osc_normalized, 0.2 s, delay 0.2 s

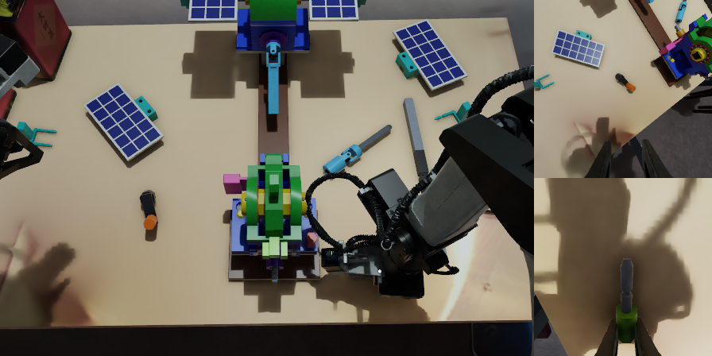R 218 -196 17, 1 1 -100, 100 -6 1, 15. L 301 281 308, 29 -37 -88, -56 -81 16, 28. Camera 12 -7 856, 41 0 -91, -1 -100 -1

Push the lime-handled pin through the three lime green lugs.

[-0.002, -0.001, 0.000, 0.000, 0.000, 0.000, 1.00, 0.000, 0.000, 0.000, 0.000, 0.000, 0.000, 0.39]
